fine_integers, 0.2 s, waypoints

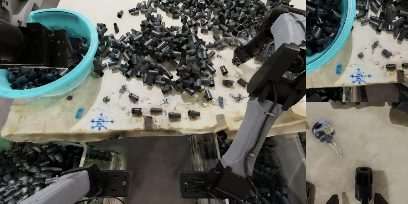R 511 -390 39, 22 2 -98, 41 -91 8, 45. L 271 232 320, 48 -1 -88, 0 -100 2, 92. Camera 52 2 563, 42 1 -91, 1 -100 -1
51127,-38994,3947,30196,6689,3355,4472,27071,23166,31951,30302,139,7661,9200

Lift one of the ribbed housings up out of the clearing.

52064,-39454,2998,30012,6526,3843,4416,27070,23164,31953,30301,139,7662,9200
